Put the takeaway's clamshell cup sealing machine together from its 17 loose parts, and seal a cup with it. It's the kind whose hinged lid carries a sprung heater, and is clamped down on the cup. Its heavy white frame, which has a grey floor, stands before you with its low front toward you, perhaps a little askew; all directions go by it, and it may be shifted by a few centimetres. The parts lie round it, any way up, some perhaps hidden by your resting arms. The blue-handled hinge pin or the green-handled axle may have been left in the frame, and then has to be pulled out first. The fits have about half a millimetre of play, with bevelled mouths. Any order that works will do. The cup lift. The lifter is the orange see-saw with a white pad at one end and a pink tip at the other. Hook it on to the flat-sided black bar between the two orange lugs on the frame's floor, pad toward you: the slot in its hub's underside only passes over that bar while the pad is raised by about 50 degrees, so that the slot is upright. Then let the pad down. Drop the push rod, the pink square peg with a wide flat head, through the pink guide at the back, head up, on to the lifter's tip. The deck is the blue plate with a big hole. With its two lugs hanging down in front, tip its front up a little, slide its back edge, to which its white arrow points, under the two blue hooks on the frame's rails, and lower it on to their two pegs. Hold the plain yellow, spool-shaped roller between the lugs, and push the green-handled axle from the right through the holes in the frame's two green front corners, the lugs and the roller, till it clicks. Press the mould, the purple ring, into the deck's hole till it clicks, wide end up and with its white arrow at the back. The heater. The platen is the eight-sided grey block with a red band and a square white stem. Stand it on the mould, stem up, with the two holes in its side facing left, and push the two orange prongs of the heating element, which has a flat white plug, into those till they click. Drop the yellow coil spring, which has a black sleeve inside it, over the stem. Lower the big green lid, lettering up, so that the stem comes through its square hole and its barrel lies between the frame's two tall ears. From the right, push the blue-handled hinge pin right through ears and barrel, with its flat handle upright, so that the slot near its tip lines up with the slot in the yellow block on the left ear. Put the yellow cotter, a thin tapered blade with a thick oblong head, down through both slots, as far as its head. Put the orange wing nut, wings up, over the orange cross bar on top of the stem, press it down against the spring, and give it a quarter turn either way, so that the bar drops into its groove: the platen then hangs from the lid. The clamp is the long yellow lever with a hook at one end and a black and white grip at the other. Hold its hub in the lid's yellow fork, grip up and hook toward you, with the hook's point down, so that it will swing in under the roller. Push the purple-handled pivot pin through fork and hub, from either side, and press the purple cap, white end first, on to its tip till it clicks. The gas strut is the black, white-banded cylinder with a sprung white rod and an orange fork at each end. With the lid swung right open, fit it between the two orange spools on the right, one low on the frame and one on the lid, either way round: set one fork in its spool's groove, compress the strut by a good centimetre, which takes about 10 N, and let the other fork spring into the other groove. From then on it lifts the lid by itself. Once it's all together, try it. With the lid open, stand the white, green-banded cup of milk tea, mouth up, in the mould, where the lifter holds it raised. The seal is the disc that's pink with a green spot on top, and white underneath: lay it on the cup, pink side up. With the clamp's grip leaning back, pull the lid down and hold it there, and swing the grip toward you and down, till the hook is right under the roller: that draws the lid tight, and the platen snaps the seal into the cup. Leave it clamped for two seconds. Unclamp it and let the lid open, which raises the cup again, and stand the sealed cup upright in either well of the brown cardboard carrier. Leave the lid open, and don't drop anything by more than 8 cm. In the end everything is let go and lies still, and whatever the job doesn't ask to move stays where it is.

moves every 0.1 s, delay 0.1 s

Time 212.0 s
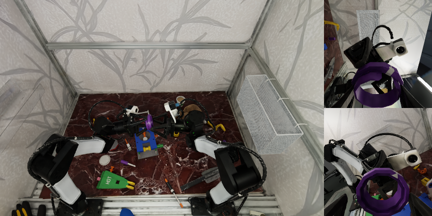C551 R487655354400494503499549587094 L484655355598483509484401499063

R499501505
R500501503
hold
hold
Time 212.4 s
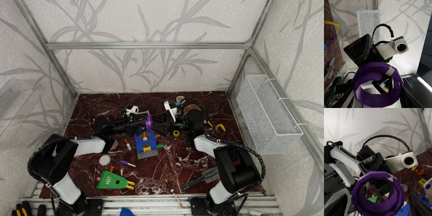C551 R487655356400494504501549587094 L484655355598484509484401499063

hold
R500500500500500500460
R500500500500500500460
R500500500500500500460
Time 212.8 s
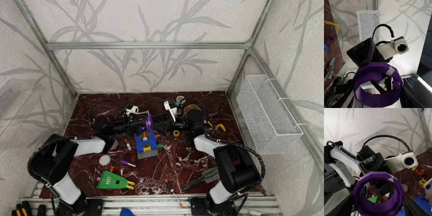C551 R486655356400494504501549587075 L484655355598484509484401499063

R500500500500500500460
R500500500500500500460
hold
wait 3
L500500500500500500514
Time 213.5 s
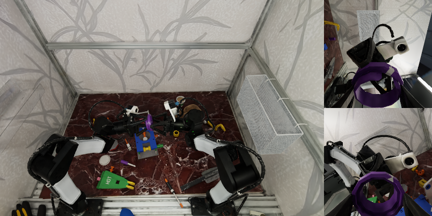C551 R486655356400494504501549587075 L484655355598484509484401499063

L499502501499499500512
L499503502499499500511
L498504503
L489506502
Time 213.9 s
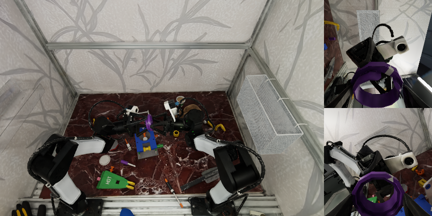C551 R486655356400494504501549587075 L484655355598484509484401499074

L479507501
R500502501500502492490 L472510499499499502500
R498505502499504484490 L467512499500498503500
R497508502498505477490 L470511497505497508500
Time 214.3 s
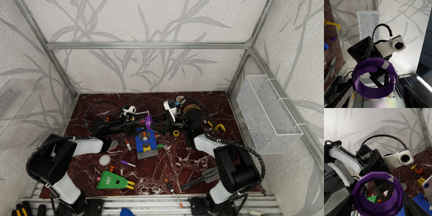C551 R486656357400498505503549587075 L479656355598484510484401499074

R496512499498505474490 L474512496511497513500
R495527498495506471490 L474516497514496518500
R495539497492506469490 L473524500514495521500
R495542497491506468490 L471533503512494522500
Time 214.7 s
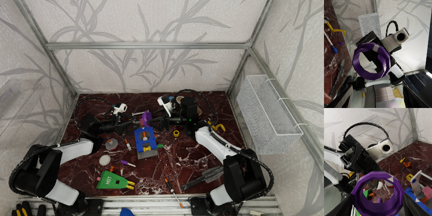C551 R484655360403519513520545587075 L471652353599491512493402482074

R495540500493506469490 L470536504511494523500
R495541502493507469490 L467536503511494523500
R496542502493507469490 L465534500512495523500
R497538503494507470490 L463535497512496523500
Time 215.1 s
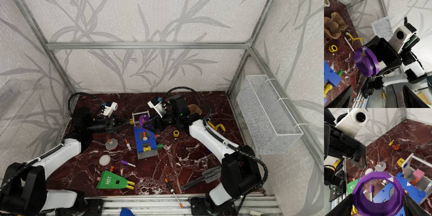C551 R480665361414547517538540583075 L462656355598508520515407466074

R497535504495507471490 L462535496512496523500
R498533504495507471490 L461534495512496522500
R498532503495507471490 L461532494513496522500
R499531503495507471490 L461530493513496522500
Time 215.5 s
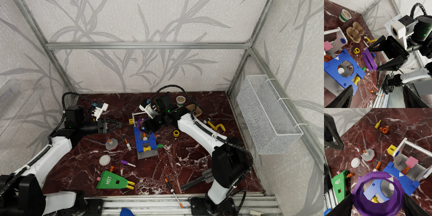C551 R477673363429568519552532579075 L452660355593522528533418454074

R501531502495508471490 L461527493514497522500
R503530501495508472490 L461525494514497522500
R505529499495509472490 L462524494515497522500
R507528498495509472490 L464523494515497522500
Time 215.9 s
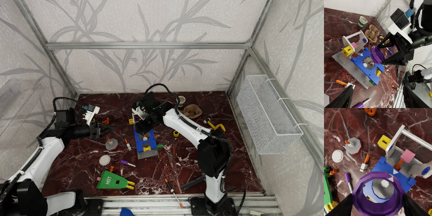C551 R473683366455587521564514576075 L438666355584537540554438443074

R509527496495509473490 L467521494514497520500
R511521495495508479490 L476520494508498515500
R513520493496506486490 L479522494506498514500
R513517493496505493490 L481525494504498512500
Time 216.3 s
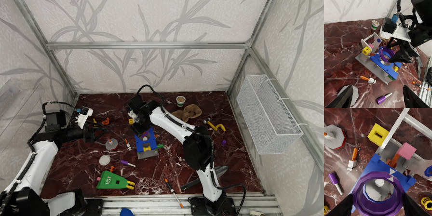C551 R472690367478595521569500572075 L429667355575544550566461436074

R509516494497503497490 L480524494504497512500
R506515493497502498490 L485522494502497508500
R503509496 L488520495502498508500
R501504498 L488519496502498508500
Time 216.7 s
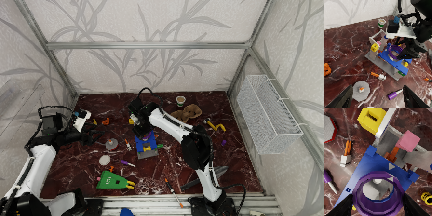C551 R475694365483597520570498571075 L425669354568547556571474435074

R500503497 L487518498504497509500
R501503497 L486517499505496509500
R501503496 L487517499508496512500
R501502496 L486516500511495515500
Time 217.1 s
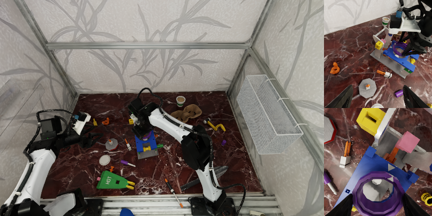C551 R475694366483596520571498571075 L422670353563548561574486435074

R501501497 L488515501508496512500
R500499498 L491514502503497507500
R499497499 L494513503499498503500
R499496500 L496515502497498501500
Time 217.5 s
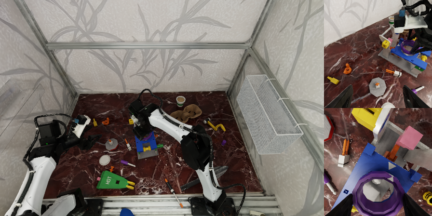C551 R475696365484597519572498570075 L420670353555548568577501436074

R499496500 L497516501496499501500
R499496500 L497516500496499500500
R499496500 L498514499496499500500
R499496500 L499510499
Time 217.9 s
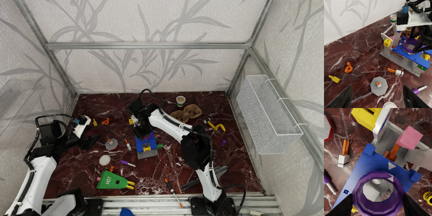C551 R475696365484597519572498570075 L419672353554549568578502437074

R499496500 L499504500
R499496500
R499496500
R499496500
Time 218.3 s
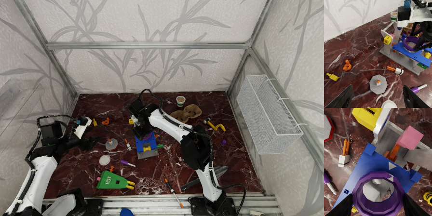C551 R475696365484597519572498570075 L419674353554550567578500437074

R500497500
R500498500
hold
hold
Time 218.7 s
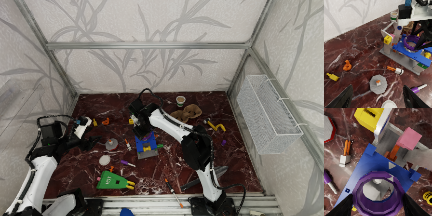C551 R475695365483597520572498570075 L419674353554550567578500437074

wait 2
R500501499
R499502498
R499502498
R500502498
R500502498
R500502498
R500502498
R500502498
R500502499
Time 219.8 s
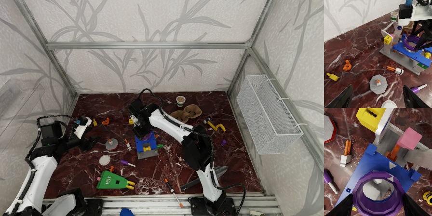C551 R475695365483596520571498570075 L419674353554550567578500437074

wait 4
R500502500
R500504500
R500506500
R500506500500501501490
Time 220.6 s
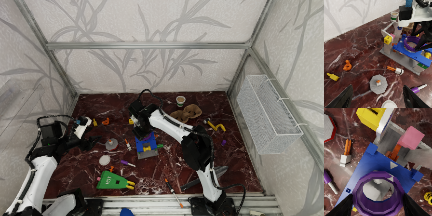C551 R475696364483597519572499570075 L419674353554550567578500437074

R499507501
R499507502
R499505501
R500503501
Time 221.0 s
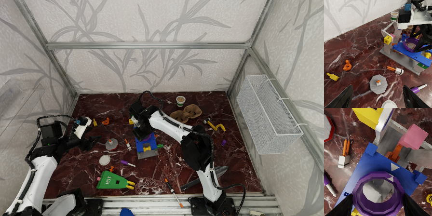C551 R475698364482596520572499569075 L419674353554550567578500437074

R500503501
R500503500
R500503500
R500503501
R500503501
R500503500
R500503500
R500503500
R500503500
R500502500
R500502500
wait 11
R500504500
R501507499499500499490
R501509499
R502511498498500498490
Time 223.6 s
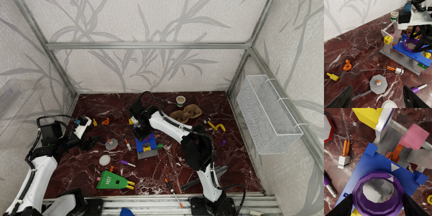C551 R475698364482596520572499569075 L419674353554550567578500437074

R503511497498500497490
R504511496497500497490
R506512495497500496490
R507514494496500495490
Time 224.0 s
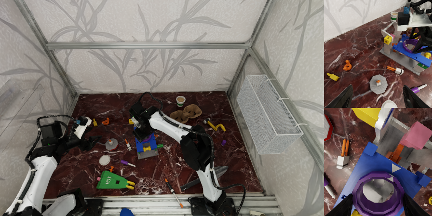C551 R475699364482596520572499569075 L419674353554550567578500437074

R507516493496500495490
R509518492495500494490
R510520491494500493490
R510522490494500493490
R512524489493500492490
R513527488492500492490
R513528487492500491490
R515531486491500490490
R516533485490499490490
R516535484490500489490
R517537483489499488490
R518540481489499488490
R519541481488500487490
R500500500500500500490
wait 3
R499498500500500500514 L501504501494498504500
R498495501501500501512 L502509502487495507500
R497492501502500502511 L502518504482492511465
R497488503503500502500 L501527506478490513465
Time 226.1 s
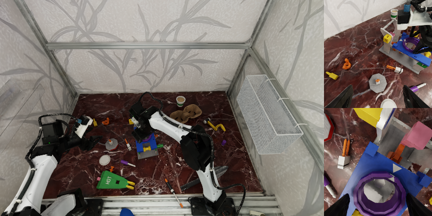C551 R474699364481596519572500569087 L420674353552555565578500438066

R500480501503500502500 L498539505475488515481
R502471499503500501500 L496542506475486516500
R514463496505500503500 L495541506477486516500
R526455494507501504500 L494537506480486516500
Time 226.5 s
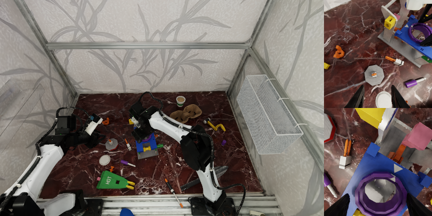C551 R474699364481596519572501570087 L424684355542574553581495442040

R530456493507500504500 L492529506484488514500
R535461496510501507500 L492525505486489513500
R540471498512500508500 L493522505486489513500
R545480496514500509500 L496523504485490513500
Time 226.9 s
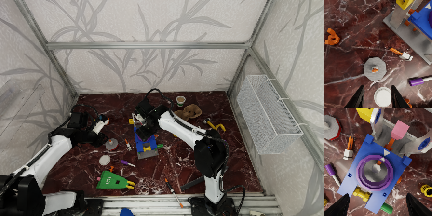C551 R483689361476594523573502568087 L424693356530586542586495449040

R527479502513499508500 L495518502489492510500
R523475506515499510500 L494517500489492511500
R524475507516498511500 L494517499488492511500
R536480501516499511500 L496520501485492512500
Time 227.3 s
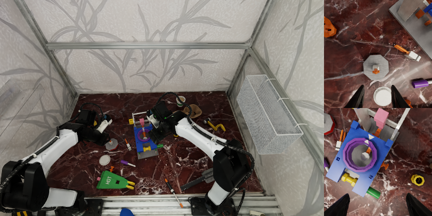C551 R495687359470590531574502567087 L424698357521592534589496454040

R526478504515499508500 L495517499488493511500
R523475506516498509500 L494516498492495509500
R525477505516498509500 L494515497495496507500
R535481500516498510500 L495517499496497505500
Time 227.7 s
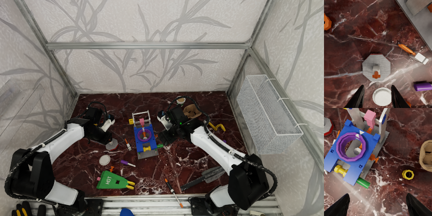C551 R506684358463584539575502566087 L425702359515595526591497458040

R527480503514499508500 L496516499497498505500
R523478503516497508500 L496513499497498505500
R525480503516497509500 L496511497497498505500
R535482499516497509500 L496511496497498505500
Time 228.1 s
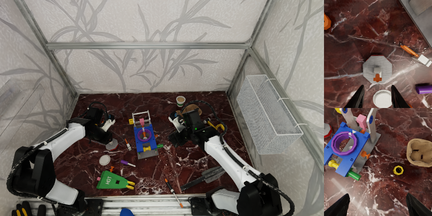C551 R516682357458578547576502565087 L424703359514595526591497459040

R526481501514498507500 L496511496497499505500
R522478501516496507500 L496510496497499505500
R521481499516495508500 L496509495497499504500
R528484498515496508500 L497507496498499503500
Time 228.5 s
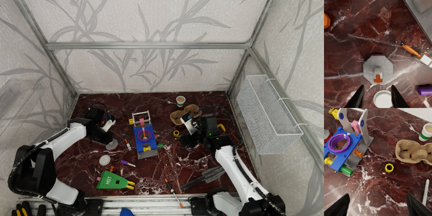C551 R528680356452568555578503563087 L424705359512596525591499460040

R524482498515496507500 L498504497
R509483499513494504500 L499502498
R505485499511494503500
R507486499510495502500
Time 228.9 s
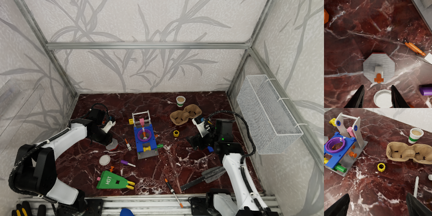C551 R537678355449560561578504562087 L424706358510597524592500460040

R510488499509496502500
R510489499508497501500
R506490498507496500500
R505491498507497500500
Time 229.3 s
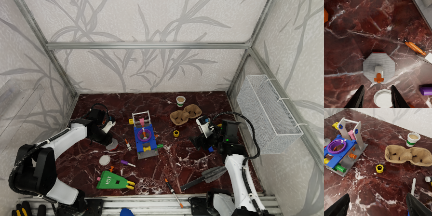C551 R540677355447556563578503563087 L423706358510597524592500460040

R506492497506497500500
R507492497505498501500
R505493497505498500500
R501494497504497500500
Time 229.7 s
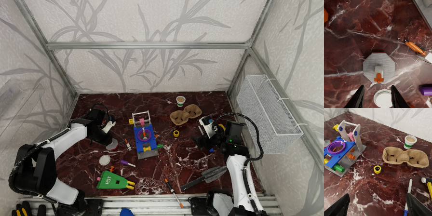C551 R543676355446553565577502563087 L423706358510597524592500460040

R498495497503497500500
R498496497502498500500
R499497497
R499497498
